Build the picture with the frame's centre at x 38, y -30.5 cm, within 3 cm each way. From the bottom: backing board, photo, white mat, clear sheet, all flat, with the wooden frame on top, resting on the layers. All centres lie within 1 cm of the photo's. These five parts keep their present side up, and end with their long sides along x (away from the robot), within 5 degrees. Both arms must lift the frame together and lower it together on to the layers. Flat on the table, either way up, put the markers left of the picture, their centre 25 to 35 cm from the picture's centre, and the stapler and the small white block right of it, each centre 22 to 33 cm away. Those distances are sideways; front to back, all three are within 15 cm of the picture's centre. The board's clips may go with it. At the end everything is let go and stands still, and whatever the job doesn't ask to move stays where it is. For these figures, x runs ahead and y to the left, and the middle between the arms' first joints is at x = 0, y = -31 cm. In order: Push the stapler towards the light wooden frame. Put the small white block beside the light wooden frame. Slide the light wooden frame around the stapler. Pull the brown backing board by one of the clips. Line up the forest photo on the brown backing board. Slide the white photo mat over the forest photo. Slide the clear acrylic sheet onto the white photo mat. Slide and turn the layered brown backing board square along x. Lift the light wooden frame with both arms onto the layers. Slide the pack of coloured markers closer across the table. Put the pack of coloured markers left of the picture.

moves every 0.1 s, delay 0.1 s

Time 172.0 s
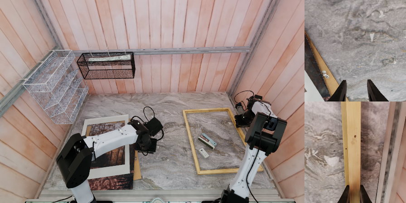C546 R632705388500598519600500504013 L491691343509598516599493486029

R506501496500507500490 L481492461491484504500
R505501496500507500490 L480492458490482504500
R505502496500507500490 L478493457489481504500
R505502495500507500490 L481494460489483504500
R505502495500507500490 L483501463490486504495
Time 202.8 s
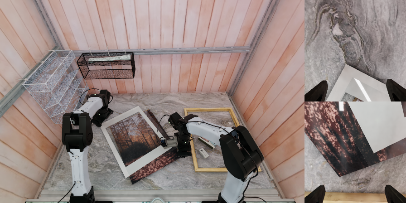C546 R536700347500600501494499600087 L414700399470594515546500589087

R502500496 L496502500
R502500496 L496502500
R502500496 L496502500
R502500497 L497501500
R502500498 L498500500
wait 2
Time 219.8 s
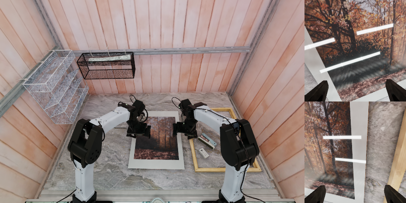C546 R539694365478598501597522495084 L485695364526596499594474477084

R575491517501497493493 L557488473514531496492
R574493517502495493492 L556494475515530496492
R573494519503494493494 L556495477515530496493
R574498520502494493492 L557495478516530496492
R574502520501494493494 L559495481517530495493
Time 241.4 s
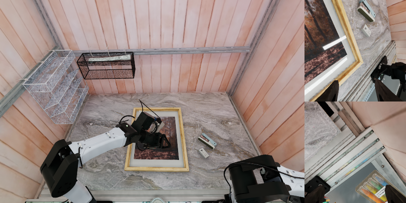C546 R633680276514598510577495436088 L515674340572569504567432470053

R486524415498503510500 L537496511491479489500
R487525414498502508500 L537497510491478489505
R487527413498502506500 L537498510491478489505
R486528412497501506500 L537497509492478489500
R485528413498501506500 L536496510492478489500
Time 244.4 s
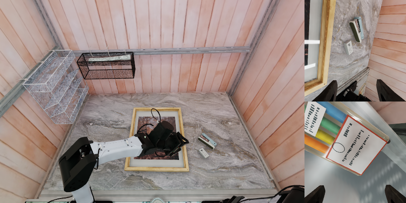C546 R626693216508600503565497424088 L537675342577559523556419519058

R493504502502500503500
R495502502
R497501503
R497501503
R497507502
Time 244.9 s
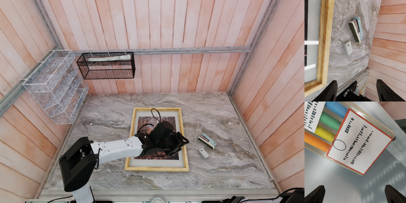C546 R625694216506600504565499424088 L537674342578558523556419517058

R497513502
R498524502
R497534501
R499535503
R501530503
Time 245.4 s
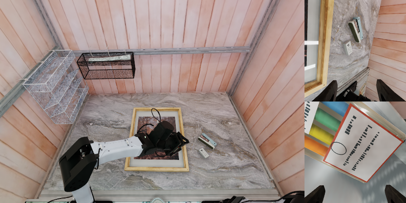C546 R624700216504600506565502424088 L537674342578558523556419517058

R504519508
R507512515499499499500
R507508524499497499500
R507503532499495499500
R505500538499495499500
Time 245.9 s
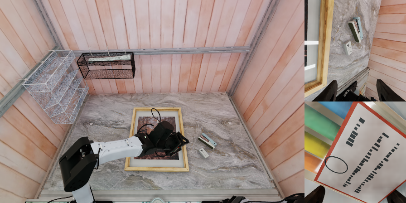C546 R625707220504600505566502425088 L537674342578558523556419517058

R503500540500495499500
R501500540500496499500
R499500539501496499500
R498500540501497499500
R497500540501498499500
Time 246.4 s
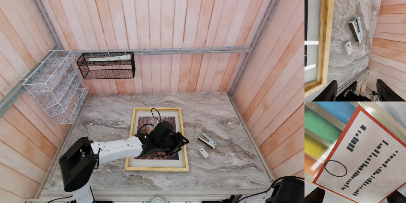C546 R626707234503600505573501431088 L537674342578558523556419517058

R497499540501498499500
R497500540
R496500540501499499500
R495501540501499499500
R495501539
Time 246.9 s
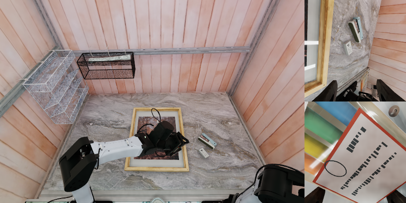C546 R626706249503600505577501436088 L537674342578558523556419517058

R494501539501500499500
R493501539
R491501538501501499500
R490501538
R489502538502502501500
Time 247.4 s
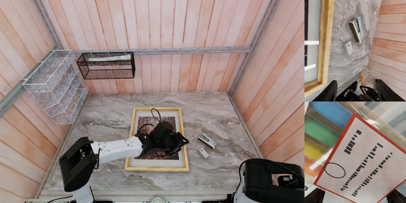C546 R625706263504600504580499440088 L537675342578559523556419517058

R488502538502503501500
R486503538502503502500
R484503537502504502500
R484503536501504502500
R484503536501505502500
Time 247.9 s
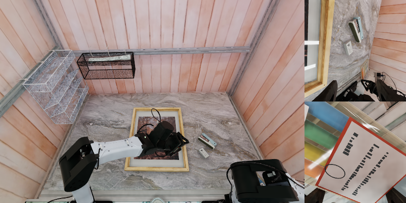C546 R623706278505600505582499443088 L537675342578559523556419517058

R484503535501505502500
R484504534501505502500
R485504533501506501500
R486505529500506501500
R488504526500506501500
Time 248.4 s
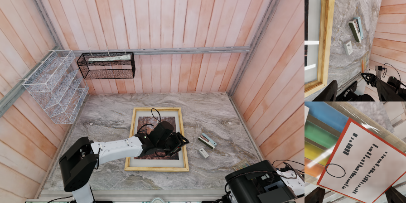C546 R620706291504600505583500444088 L537675342578559523556419517058

R492499515500506500500
R494495507500506500500
R497483499501506499500
R499472496502506497500
R507472500504511494500
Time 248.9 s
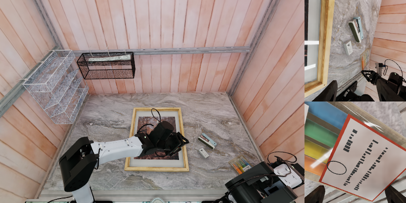C546 R617704297503600505581500441088 L537675342578559523556419517058

R511479503505516493500
R514490506506521492500
R519493509507524490500
R526493512508526487500
R530494514509527485500
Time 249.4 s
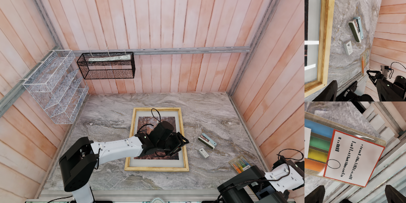C546 R620697298512599507568497426088 L537675342578559523556419517058

R531494515510527484500
R532494515510527483500
R531495515510528483500
R530495514509526484500
R526495511508521486500
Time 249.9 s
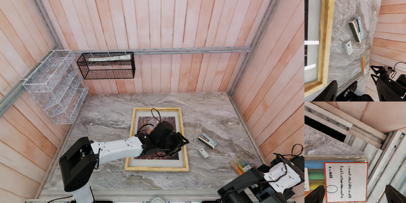C546 R629696302529595508542495409088 L537675342578559523556419517058

R524495509508519487500
R521496508507516489500
R519497509506514489500
R518497509506513490500
R516497508505511490500
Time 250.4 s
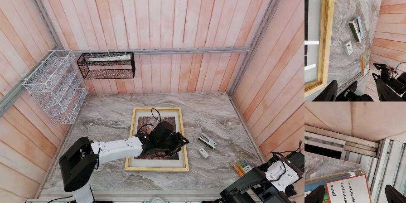C546 R635695303539592505523496403088 L537675342578559523556419517058

R515497507505511490500
R515497507505511490500
R514497507505509492500
R512497506504506493500
R510496505504504493500
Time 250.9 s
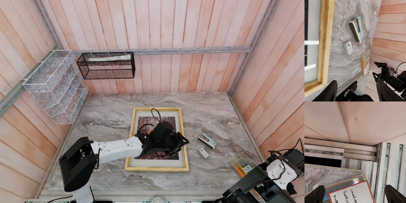C546 R638695304544590503512497401088 L537675342578559523556419517058

R509496505503503493500
R508496505503502494500
R507496505503501494500
R507496505503501494500
R507496505503501494500
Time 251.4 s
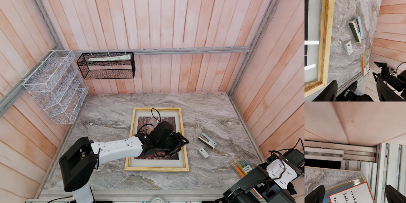C546 R638695304545589502510498401088 L537675342578559523556419517058

R507496505503501494500
R507496505503501494500
R507496505503501494500
R506496505503501495500
R505496504502501496500
R504497503
R502498502
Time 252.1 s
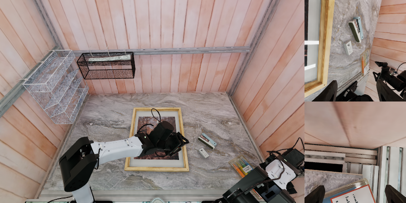C546 R640695305548587503509499400088 L537675342578559523556419517058

R502499501
R502499501
R502499501
hold
R500505501500498500500
R499511501500496500500
R498522501500494501500
R497530502500492502500
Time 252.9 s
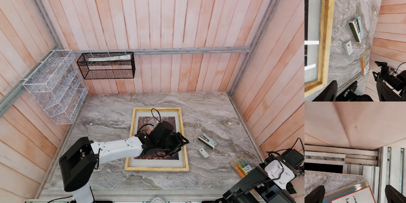C546 R639696305549587504510499400088 L537675342578559523556419517058

R497529506500493504500
R498524507501495504500
R495513510501497509500
R488508512500498514500
R479504513499500521500
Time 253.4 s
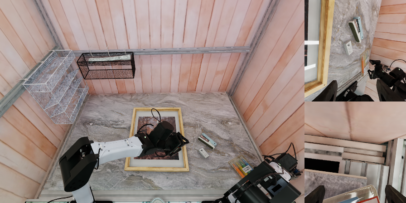C546 R637706306543590504514497401088 L537675342578559523556419517058

R472502513498502526500
R465502511498505525500
R459503509498507523500
R456504507499507518500
R460503505499508514500
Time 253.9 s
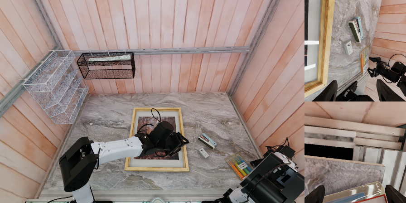C546 R630707312523597502512499401088 L537675342578559523556419517058

R466501504499508510500
R474500501499506508500
R478500499499506507500
R480501497499505506500
R479501498499504506500
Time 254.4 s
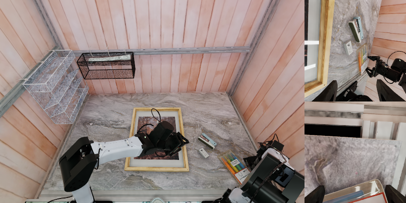C546 R623707315517598501505500400088 L537675342578559523556419517058

R479501497499503505500
R480502496498503505500
R482503495498503505500
R483503495497503505500
R485502494497502505500
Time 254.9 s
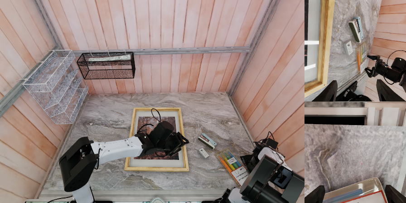C546 R619706317517599502502501400088 L537675342578559523556419517058

R487502493497502505500
R489502492497501505500
R490502492497501505500
R490502492497500505500
R490502492497500504500
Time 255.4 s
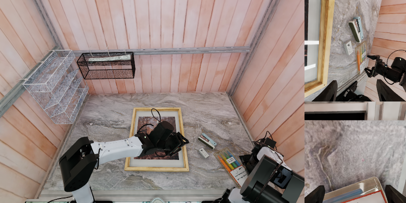C546 R618707317517599501500501400088 L537675342578559523556419517058

R490502492497500504500
R490502492497500504500
R490502492497500505500
R490502492497499505500
R491502493497499504500
R492501494498499504500
R492501494498499504500
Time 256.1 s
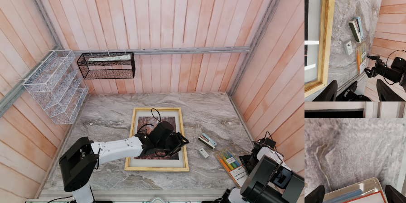C546 R617707317516599501500501400088 L537675342578559523556419517058

R492501494498499504500
R492502495498499504500
R492502495498499504500
R492502495498499504500
R492502495498499504500
R492502495498499504500
R492502495498499504500
R493502495498499503500
R495501497
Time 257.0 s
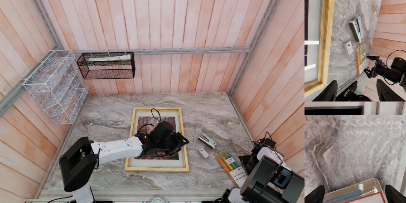C546 R616707316515599500500500400088 L537675342578559523556419517058

R497501498
R498500499
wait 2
L506503497
L513506493500499501500
L525510487500498500500
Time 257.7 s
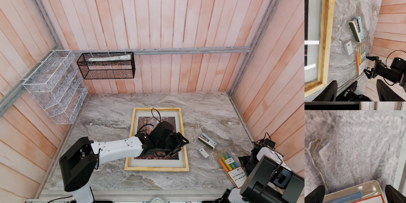C546 R616707315513599499500499400088 L537675341577559523556419518058

L534510485501497500500
L534502491502496498500
L537495495504494496500
L538493497504493495500
L536494497504493495500
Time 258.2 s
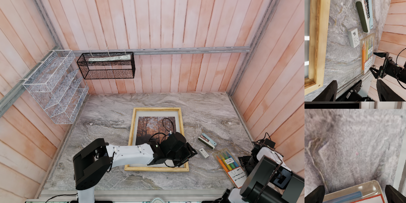C546 R615707315513599499500499400088 L546684332575563519561423519058

L537498493504493495500
L538499493503493496500
L536497495503493496500
L538497494503493495500
L538498493503493496500
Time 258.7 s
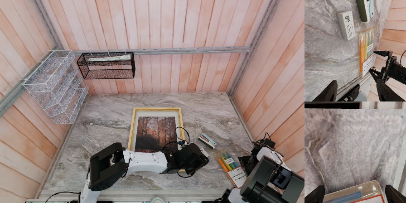C546 R615707315513599499501499400088 L560689325574563522560422520058

L535498494503493496500
L536500492503494496500
L535502491503493497500
L533502493503493497500
L533505492502493498500
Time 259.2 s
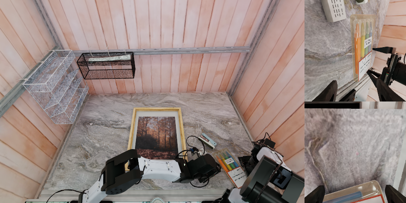C546 R615707315513599499501499400088 L575693318575561526557420521058

L532509491502493499500
L524506496502494500500
L514512499502495500500
L507516503501495501500
L506516507502496500500
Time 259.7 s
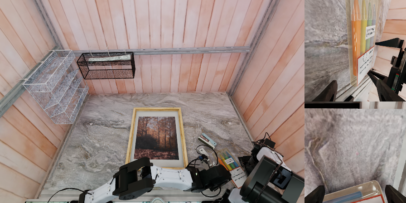C546 R615707315513599499501499400088 L584699312575560529556420523058

L507515507502496499500
L503516505501497501500
L498524504501498505500
L492531502500498510500
L487538501499499514500
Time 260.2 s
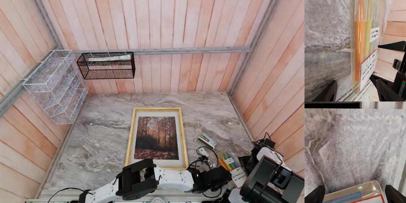C546 R615707315513599499501499400088 L586701313575558530554419523058

L486539501498499515500
L485540501498499515500
L489540503498499514500
L493539505499499513500
L496539506499499513500
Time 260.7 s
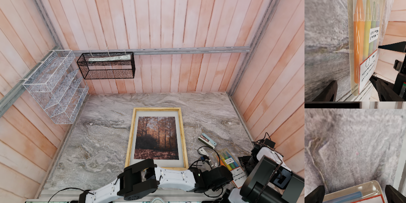C546 R615707315513599499501499400088 L588702314574559530555420523058

L497540506498499513500
L497540506498499513500
L496540507498500514500
L496540508498500514500
L496540509498499514500
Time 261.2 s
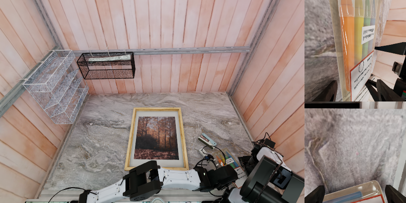C546 R615707315513599499501499400088 L594701315575559530554419523058

L495540509498499514500
L496540511499499513500
R497501497 L496540512499499512500
R496501495498500502500 L497540513499499511500
R494502494497500503500 L495540513499499511500
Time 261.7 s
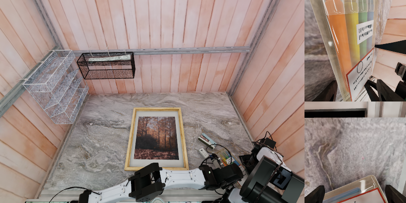C546 R617706317516599502500502400088 L599702315573561529556421524058

R492502492496500504500 L492540514499499511500
R491503492496500505500 L490537513500499510500
R490503492496500505500 L489534512500498509500
R490503492496500505500 L490525513501498506492
R490503492496500505500 L491517513501498504492
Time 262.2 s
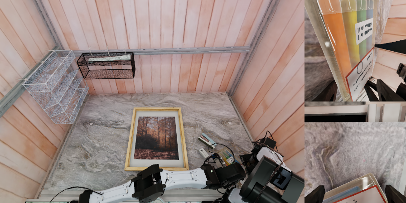C546 R618706318518598503500503400088 L601702315573562529558422524057

R490503492496500505500 L493508513502498501486
R490503491496500505500 L495498513502498499491
R490503492496500505500 L496491514503498497490
R490503492496500505500 L498484515503497496494
R490503492496500505500 L499483515503497496500
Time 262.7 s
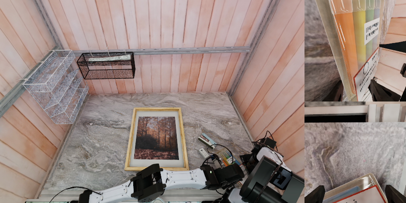C546 R618706318518598503500503400088 L599704315573563528558422524038

R490503492496500505500 L500482515503497496500
R490503492496500505500 L500482515503497496492
R490503492496500505500 L500482515503497496492
R492503492497499504500 L500481516503497496484
R494502494497499503500 L501480516503497496484
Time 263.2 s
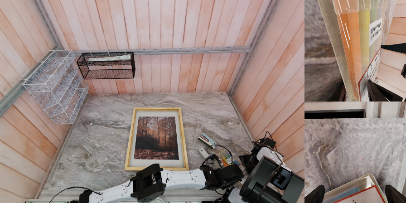C546 R617706317516599502499502400088 L599704315572563528558422524030

R495502494497499503500 L501479515503497496492
R495502494497499503500 L501479515503497496492
R495502494497499503500 L501479516503497496492
R494502494497499503500 L501479516503497496490
R495502494497499503500 L501480516503497496490
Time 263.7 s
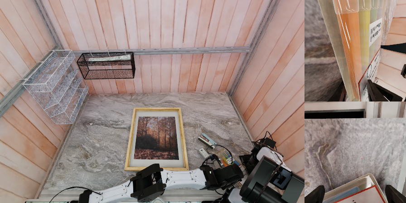C546 R617706317516599502499502400088 L599704315572563528558422524030

R495502494497499503500 L501479516503497496490
R495502494497499503500 L501479516504497496490
R494502494497499503500 L501479515503497496490
R495502494497499503500 L501479516503497496490
R495502494497499503500 L501480516504497496490
R500499496497499503500 L501479516504497496490
R505496497497499503500 L501480515504497496490
R509483498498499503500 L500478515503497496490
R513470500 L500476515503497496490
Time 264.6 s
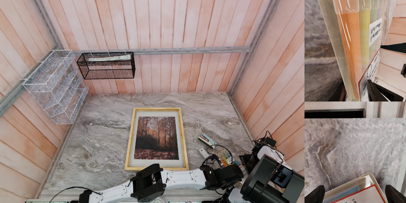C546 R617706317514599500500500400088 L599704315573563528558422524029

R512454501 L497472514503497497490
R514443505502499497500 L494469513503497498484
R516445508505500494500 L492465510503497499484
R516452508505501493500 L490462509503498500484
R514471506505501494500 L491465508503498500485
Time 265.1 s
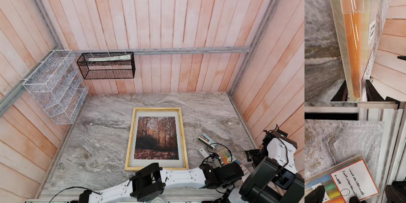C546 R617690316507600496502495400088 L600701316574560529555420524024

R515483507505501493500 L492467508503498500485
R517489510506501492500 L494469509503498499492
R520490513508501491500 L495470509503498499492
R522490515509501490500 L495471509503498498492
R523490516509501489500 L495470509503498498490
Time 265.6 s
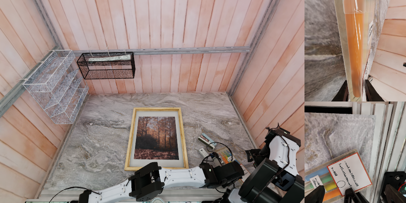C546 R615686313504600492503492400088 L599699316574561529556421524023

R524490516509502489500 L495471509503498498490
R524490516509502489500 L496471509503498498490
R524490516509502489500 L496471509503498498490
R524490517509502489500 L496471509503498498490
R524490517510502489500 L496471509503498498490
R523491516509502489500 L496471509503498498490
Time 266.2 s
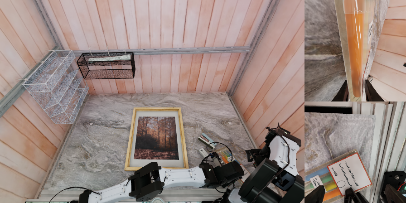C546 R615686313504600492503492400088 L599699316573562529557421524023

R522492515509502489500 L497473509503498498490
R522493515508501490500 L499476508503498497490
R522493515508501490500 L501484505503499497490
R522493515508501490500 L502491502
R522493515508501490500 L502495500
